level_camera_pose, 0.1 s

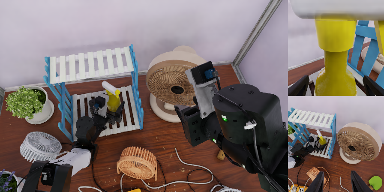R 102 397 208, -35 59 73, 90 0 43, 45. L -120 729 404, 41 4 91, 91 0 -41, 89. Camera 807, 1 86 50, 100 -1 0
R526599302465559573590500543045 L470682351541504591591500459089

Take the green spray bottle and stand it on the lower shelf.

L470682350541505591591500459090
